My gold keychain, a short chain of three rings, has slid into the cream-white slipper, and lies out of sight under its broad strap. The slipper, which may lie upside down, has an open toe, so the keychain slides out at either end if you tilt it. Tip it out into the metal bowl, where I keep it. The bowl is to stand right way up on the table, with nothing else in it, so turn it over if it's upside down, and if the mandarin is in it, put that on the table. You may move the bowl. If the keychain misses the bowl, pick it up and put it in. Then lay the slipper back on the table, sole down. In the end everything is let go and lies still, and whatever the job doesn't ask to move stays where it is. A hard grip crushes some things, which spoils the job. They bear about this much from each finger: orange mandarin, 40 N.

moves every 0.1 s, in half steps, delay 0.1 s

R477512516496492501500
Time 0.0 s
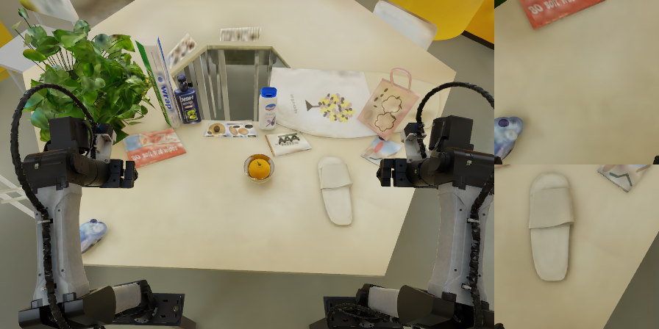C558 R593663344502589546600500497093 L416663346501588547600500497093

R456526533491482505500
R438538546487474506500
R451532540489480506500
R447528540491480505495
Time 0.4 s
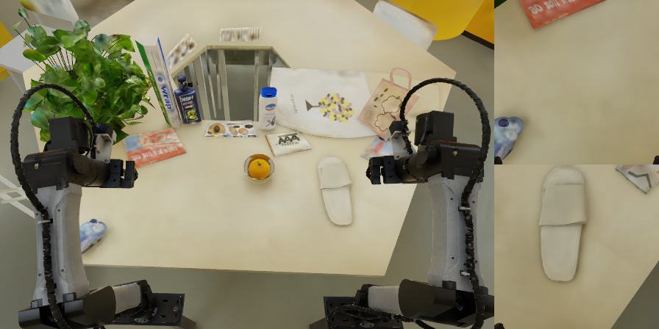C558 R587667348497591541600501506093 L416663346501588547600500497093

R439522538493478505495
R426526544491472505500
R441520539493478505500
R441520537493478505500
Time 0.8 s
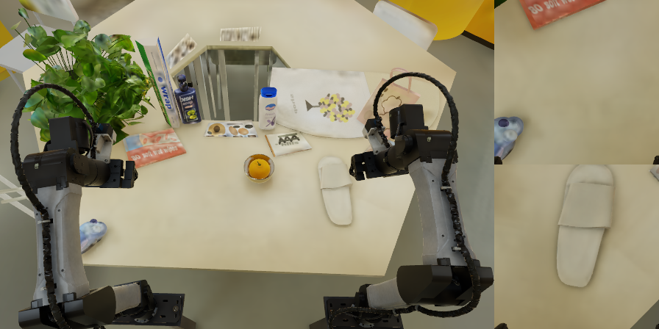C558 R578673354491593535598503518089 L416663346501588547600500497093

R437520536495476503500
R424522542495472503500
R436520534495476503500
R438522534495476503495
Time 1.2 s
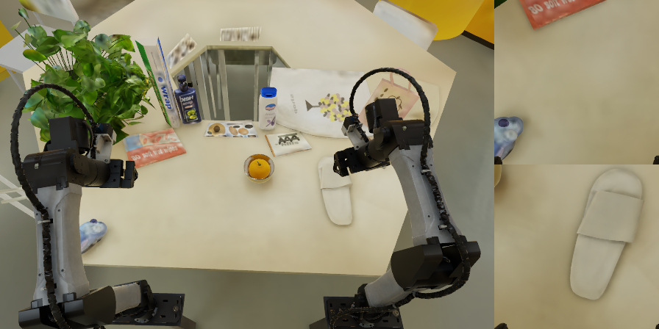C558 R568677360487595529596504529089 L416663346501588547600500497093

R434522534496474501495
R423524538496468501500
R434522530496474501500
R437524528496474501500
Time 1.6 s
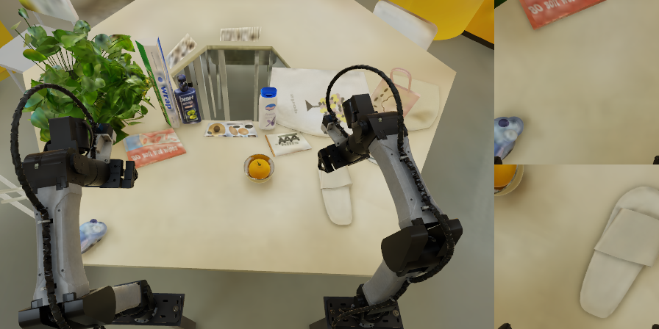C558 R558682366484596525591505541085 L416663346501588547600500497093

R433526527498472502500
R421528534498468502500
R433526525498472502500
R435528526498472502500
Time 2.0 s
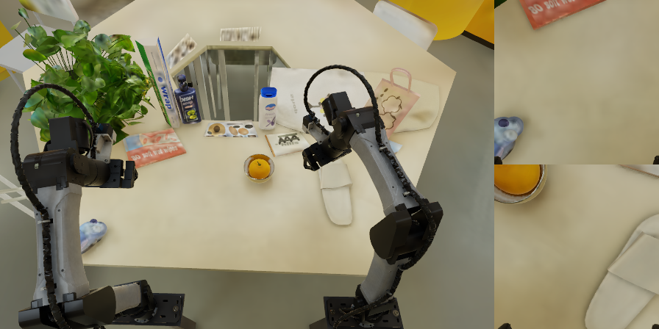C558 R549686371482596521585504552085 L416663346501588547600500497093

R433530525500472502500
R422532532500468502500
R433530523498472502500
R433534523500472502500
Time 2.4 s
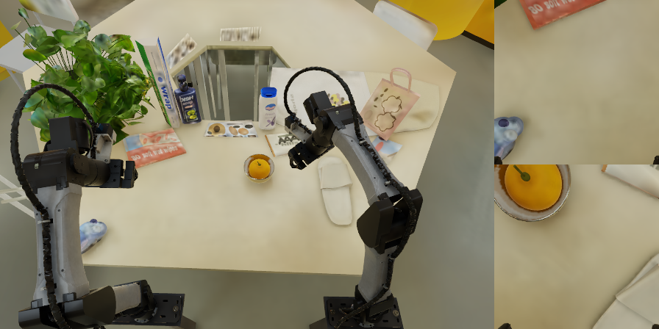C558 R539691376480596519578504563085 L416663346501588547600500497093

R433536523500470500500
R424538528502468500500
R434534521502472502500
R443534515500474502500
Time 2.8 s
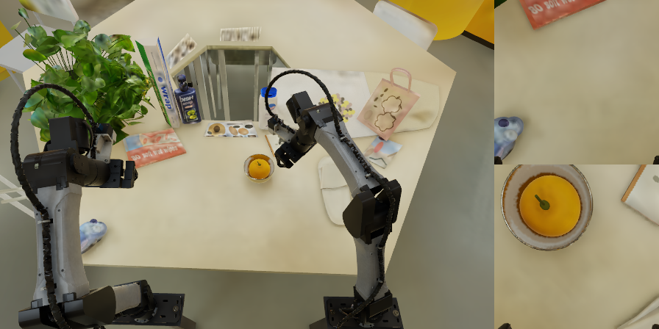C558 R529697381478596518569502573085 L416663346501588547600500497093

R454528511500478502500
R455522515502480502500
R458524507500480502500
R461524504498482502500
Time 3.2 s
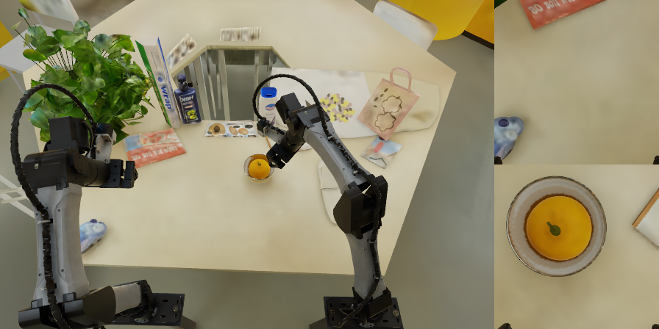C558 R523701384477596518562500579085 L416663346501588547600500497093

R467520501498486502500
R471518501498488502500
R474518500498488502500
R474518500498488502500
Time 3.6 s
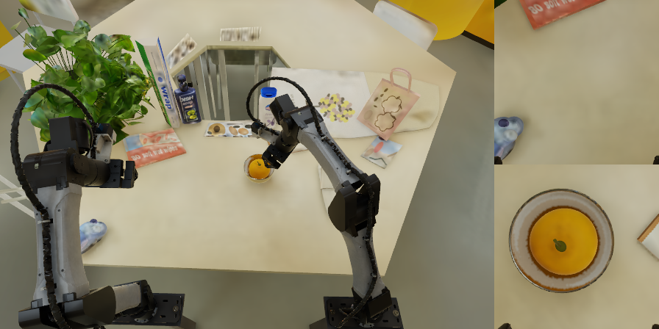C558 R520703385476596518557499582085 L416663346501588547600500497093

R474518500498488502500
R476516498496490501500
R480512497496492501500
R485512493496494501500
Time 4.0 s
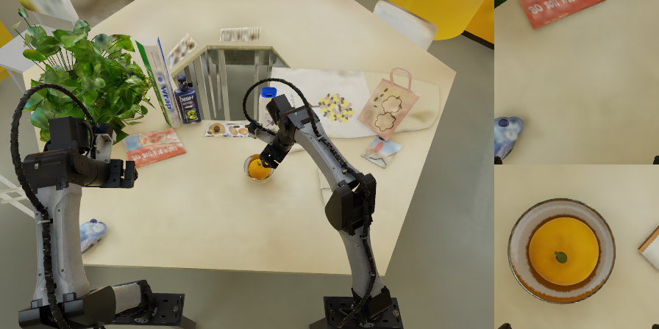C558 R518704387476595518555498584085 L416663346501588547600500497093

R488512488494494501500
R488512486494494501500
R488512486494494501500
R490512488494496501500
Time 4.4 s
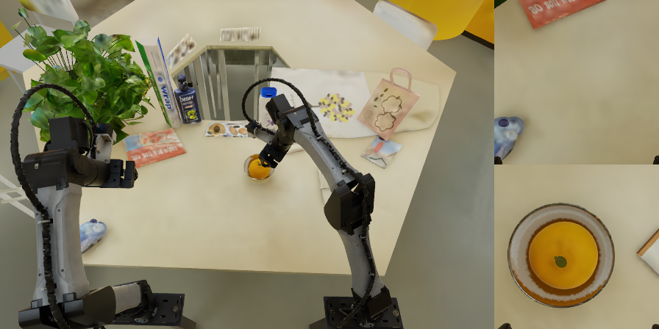C558 R517704387475595518554498584085 L416663346501588547600500497093

R496512489494498499500
R499510494
R503506496
hold
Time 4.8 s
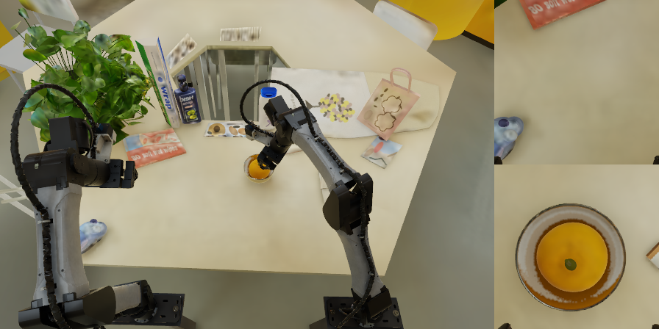C558 R516706385475596515552500585085 L416663346501588547600500497093

hold
R500494502
R500494502
R500494502
R500496502
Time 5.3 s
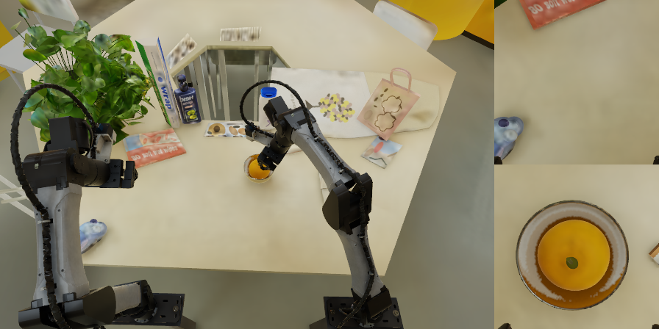C558 R516706385475596515552500585085 L416663346501588547600501497093

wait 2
R485524504
R473548504502500502500
R467558503
R471564505
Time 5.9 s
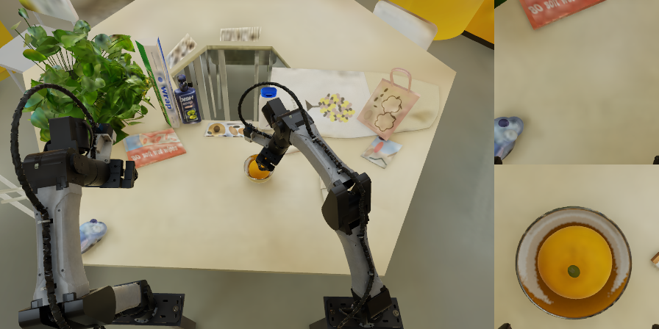C558 R514709385475596515551500586085 L416663346501588547600501497093

R475548516
R483546519
R492540513
R493540507
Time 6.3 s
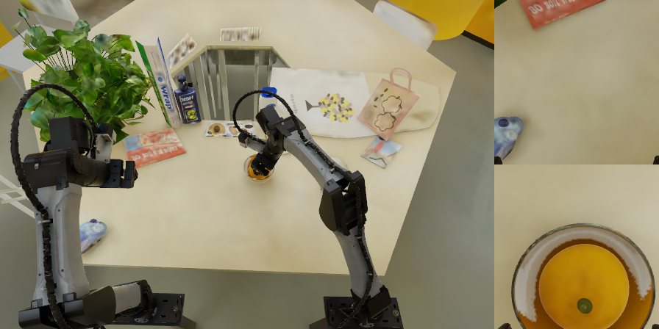C558 R510715386474595516551500586085 L416663346501588547600501497093

R493534505
R493534505
R493536505
R495538503
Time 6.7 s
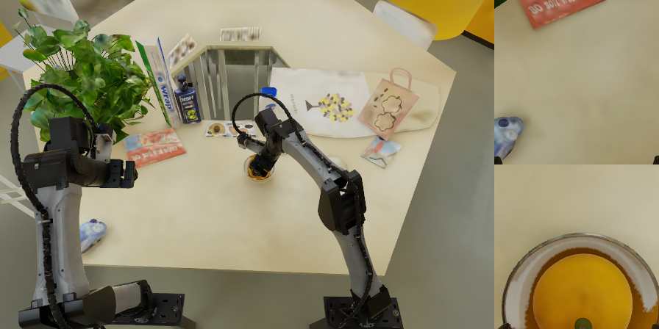C558 R509718387473595516551499586085 L416663346501588547600501497093

R498538502
R498536502
R498530500
R500524500
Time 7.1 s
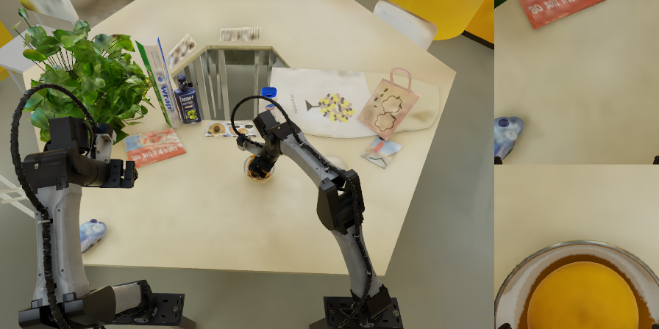C558 R508721387473595516551500586085 L416663346501588547600501497093

R500520498
R502518498
R502518498
R502518498
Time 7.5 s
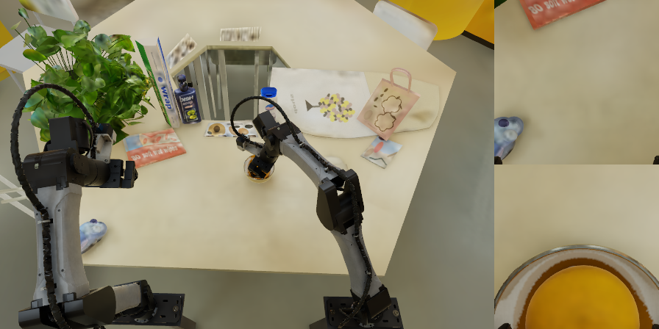C558 R508722388473595516551499586085 L416663346501588547600501497093

R502516498
R503514496
R505512497
R505512495
